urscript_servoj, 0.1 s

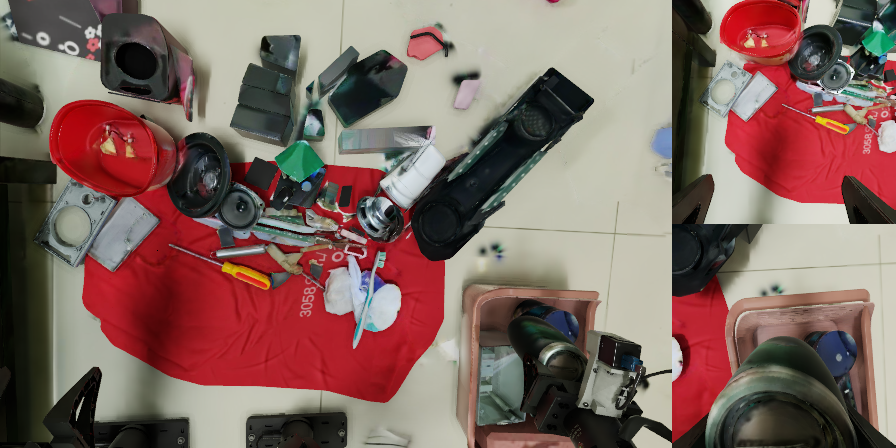R joints -63 113 121 -80 -13 -54, 229 -525 225, 34 -18 -92, -14 -98 14, 73. L joints -14 76 98 -83 -4 -13, 275 98 309, 50 -5 -86, -1 -100 5, 92. Camera 464 -167 693, -7 -9 -99, 1 -100 9
servoj([-1.1072, 1.9736, 2.1188, -1.3891, -0.2260, -0.9477]) # right
rq_move(52) # right
servoj([-0.2452, 1.3208, 1.7188, -1.4415, -0.0693, -0.2278]) # left
rq_move(2) # left

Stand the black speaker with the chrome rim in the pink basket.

servoj([-1.1117, 1.9854, 2.1126, -1.4037, -0.2261, -0.9633]) # right
rq_move(112) # right
servoj([-0.2560, 1.3643, 1.7176, -1.4550, -0.1220, -0.2312]) # left
rq_move(0) # left
